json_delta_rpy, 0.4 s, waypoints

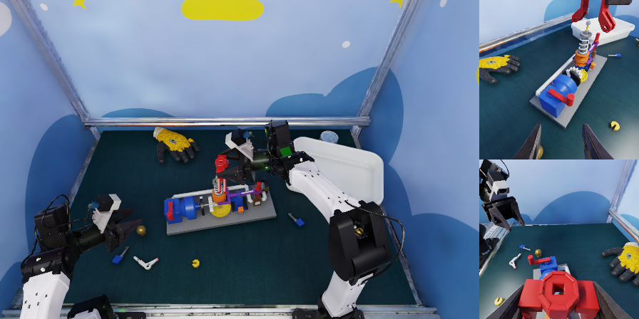R 364 -13 264, 5 97 -26, 100 -5 -1, 63. L 233 234 198, 65 -66 -38, -71 -70 -1, 42. Camera -125 -58 883, 64 -1 -77, -1 -100 0

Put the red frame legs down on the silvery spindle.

{"right": {"position": {"x": -2.5, "y": 16.5, "z": -6.5}, "rotation": {"roll": 4.1, "pitch": -0.9, "yaw": 3.5}, "grip": 0.23}, "left": {"grip": 0.43}}
